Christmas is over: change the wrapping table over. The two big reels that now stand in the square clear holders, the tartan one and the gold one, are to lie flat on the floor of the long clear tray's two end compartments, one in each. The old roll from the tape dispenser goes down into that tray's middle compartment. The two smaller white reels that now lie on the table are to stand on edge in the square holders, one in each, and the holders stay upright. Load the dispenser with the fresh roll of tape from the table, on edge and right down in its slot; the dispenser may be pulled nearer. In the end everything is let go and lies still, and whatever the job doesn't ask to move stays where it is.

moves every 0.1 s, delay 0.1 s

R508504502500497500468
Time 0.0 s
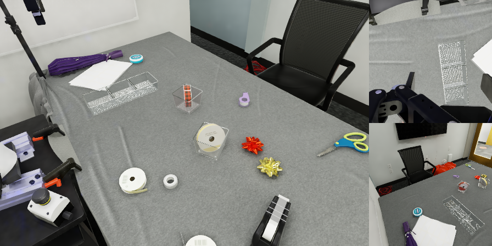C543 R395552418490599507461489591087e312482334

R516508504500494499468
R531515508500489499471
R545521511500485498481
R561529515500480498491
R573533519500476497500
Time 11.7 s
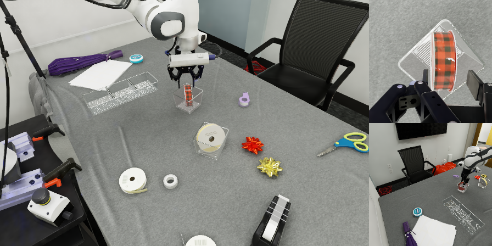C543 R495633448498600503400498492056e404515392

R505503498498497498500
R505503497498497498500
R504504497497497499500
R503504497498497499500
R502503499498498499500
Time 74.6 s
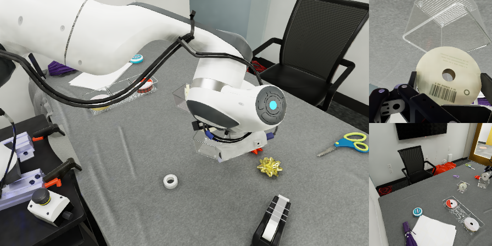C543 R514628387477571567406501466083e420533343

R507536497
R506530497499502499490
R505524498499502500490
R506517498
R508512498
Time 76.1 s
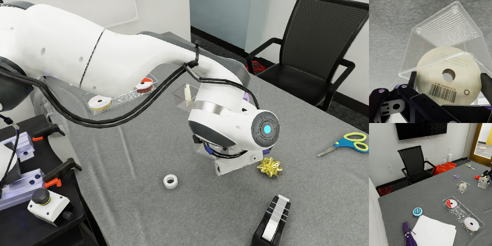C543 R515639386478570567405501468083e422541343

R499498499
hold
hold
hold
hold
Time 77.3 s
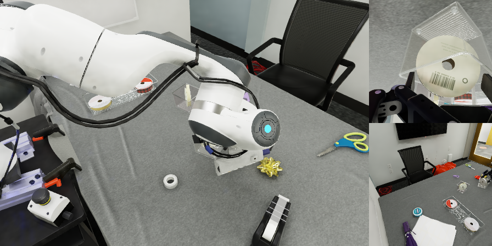C543 R515639386478571567405500468087e422541343

hold
hold
hold
hold
hold
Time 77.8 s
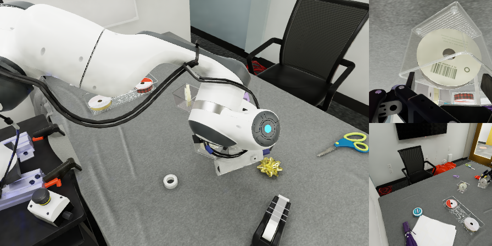C543 R515639386477571567405500468087e422541343

hold
hold
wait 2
R500493498
R501484496
R502469493
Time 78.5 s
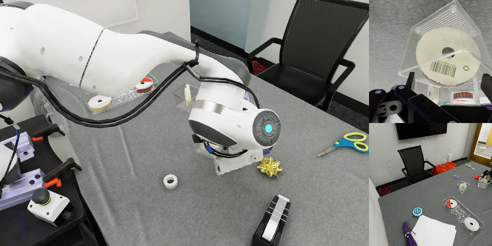C543 R515638386477570567405499468087e422540343

R503456489
R506446477497503500460
R509442465495507500460
R515456445489514501460
R519471430485520503468
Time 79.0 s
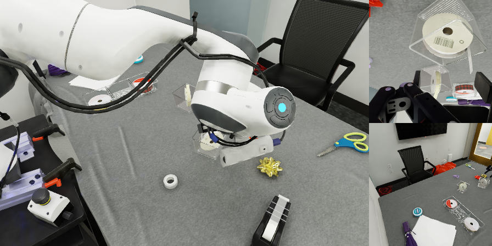C543 R520621377481574564404498474064e420534342

R522488420483525503478
R526499417483528502488
R530507417483530500500
R532510418484531499500
R533511420485531497500
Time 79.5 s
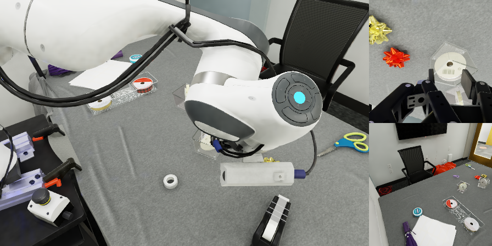C543 R529618345498587549401493509042e418529337

R533512421486531496500
R532515426489529495500
R531519431491528495500
R528521441493524495500
R526522449494521494500
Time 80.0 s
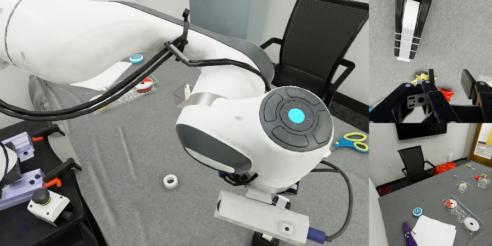C543 R538620318516594532410500544042e418532334

R523520460495516495500
R520517469496513495500
R515512480498509496500
R512509487499505497500
R509507491500503497500
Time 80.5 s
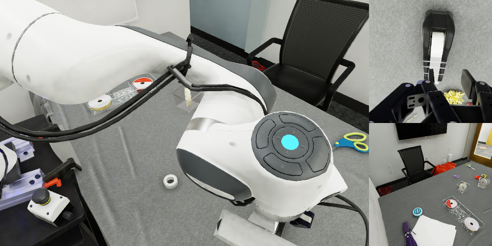C543 R543623308522594525417505556042e418537332

R507507493500502497500
R505508493500502498500
R505508493500502498500
R504507494
R504505496
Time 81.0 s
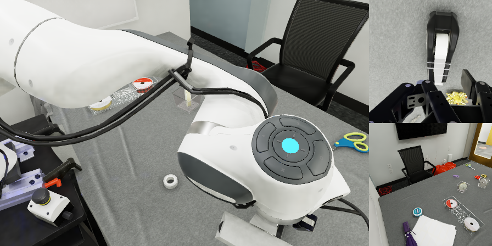C543 R544625306524594524418506557042e419539332

R503503500
R502500502
R501498503
R500498502
R499498501
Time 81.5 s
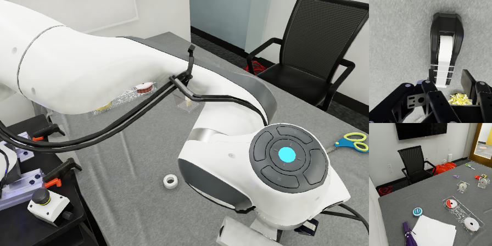C543 R545625306525594524418507557042e419540331

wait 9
R503509499500498498500
R507519497499497496500
R506528497499497497500
R504535497499497498500
R503535498500498499500
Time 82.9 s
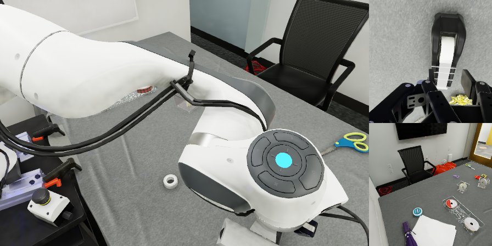C543 R545630306525594524418507557042e419542331

R504531498
R503525498500499499500
R502521498500499500500
R503514498
R505509498
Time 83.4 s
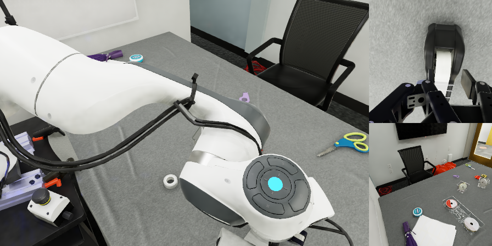C543 R544639307524594525418506558042e420547331

R505506498
R504504499e501511500
R503504499e500509500
R502505499
R502504499
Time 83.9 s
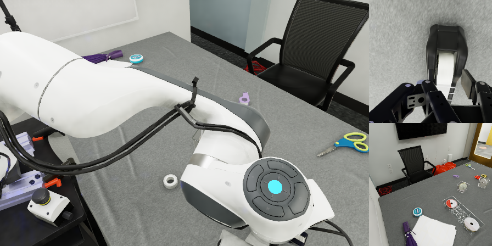C543 R544640306524594524418506557042e420550331

R502502499
R502499499
R501497500e500498501
R500497500
hold
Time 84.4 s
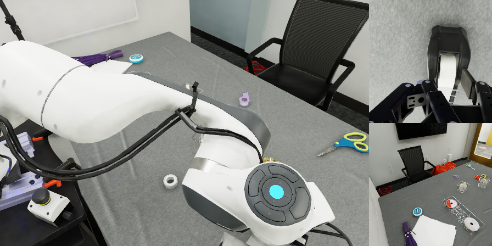C543 R545640306525594525418506557042e420553330

hold
hold
hold
R499500500499500500460
R499500501500500500460
R499500502500500500461
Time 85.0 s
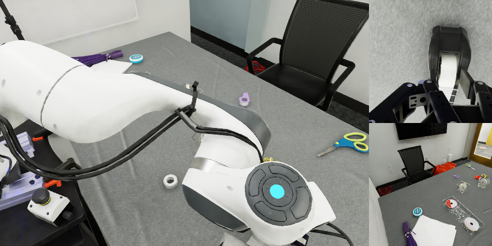C543 R545640306525594524418507557028e420553330

R499500502500500500471
R499500502500500500480
R499500502500500500480
R499500502500500500480
R499500502
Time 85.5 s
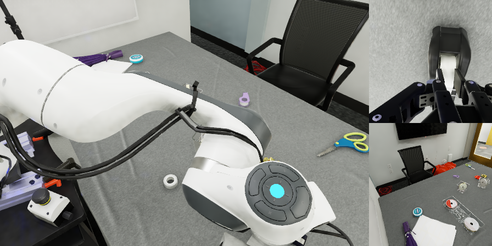C543 R545640306524594524418506557020e420552331

R500491502
R500483501
R501473500
R500466499
R498458499
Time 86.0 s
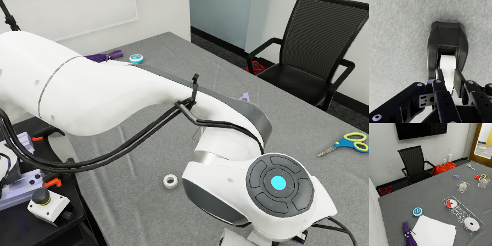C543 R545635307525594524418507557020e420547331

R496454500500499500490
R484451516499494501490
R473451531497490503490
R457455551495484504490
R446460565493479504490
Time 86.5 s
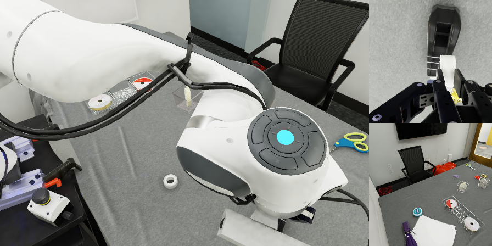C543 R543619313524594525414509550020e416530335

R437468572492476504490
R425481575491475506490
R418495576492474507490
R418501575492473506490
R425498574493473504490
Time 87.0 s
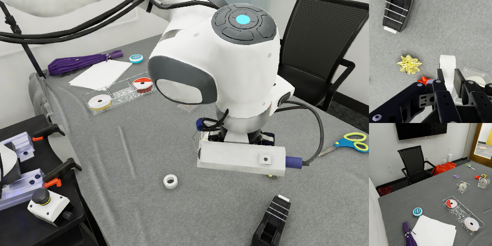C543 R522608342511597523402507520020e405504347

R434489573493472501490
R440484573493472500490
R444483572494472500490
R447485572495472499490
R450487571495472499490
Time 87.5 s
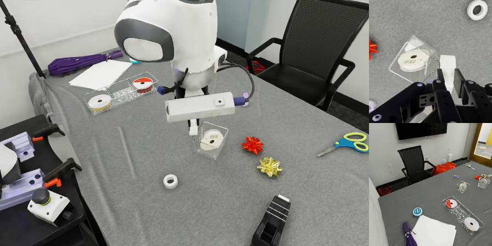C543 R496607372498598521401501484020e392490357

R452489571496472499490
R454490571497472499490
R456492572498472499490
R457493571498472500490
R458494572499472500490
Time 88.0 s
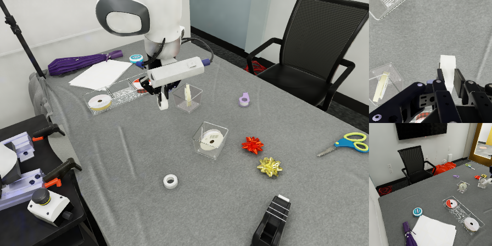C543 R473607401488598517413498451020e382483364

R458495573500471501490
R458496573500471501490
R459497573501472502490
R460500574502472502490
R461502575503472502490
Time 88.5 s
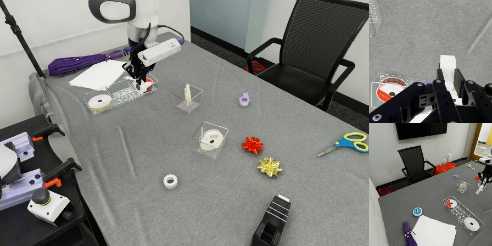C543 R451609429478597513435496424020e378482370

R463507577504472503490
R464513579504473504490
R469519577505474504490
R475523576505476504490
R489529564505482503490
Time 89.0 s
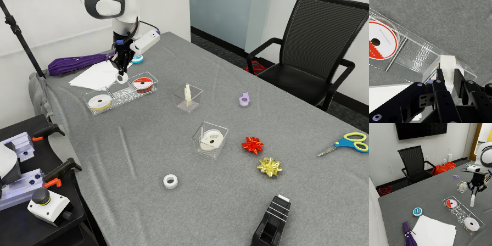C543 R428615452469595508464496407020e380485377

R500534553505487502490
R513534538505492500490
R520531529504496499490
R523519524504498499490
R524508522503499498490
